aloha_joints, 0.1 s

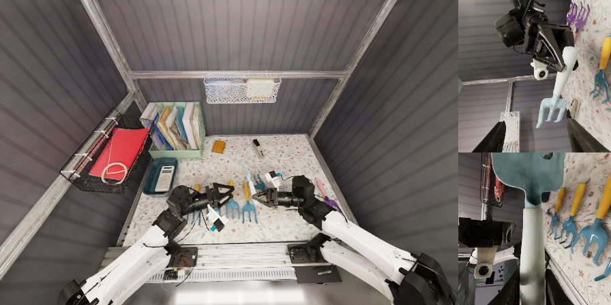R joints 28 55 26 7 -48 58, 189 -57 191, 18 95 -25, 19 -29 -94, 24. L joints -34 45 25 16 38 97, 184 55 257, 30 -95 -5, 2 6 -100, 67. Camera -50 59 796, 63 -1 -78, -2 -100 -1
[-0.589, 0.786, 0.433, 0.276, 0.665, 1.694, 0.72, 0.481, 0.967, 0.456, 0.114, -0.842, 1.019, 0.26]

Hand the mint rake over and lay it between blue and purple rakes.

[-0.589, 0.786, 0.433, 0.276, 0.665, 1.694, 0.72, 0.562, 1.056, 0.420, 0.633, -1.031, 1.513, 0.04]
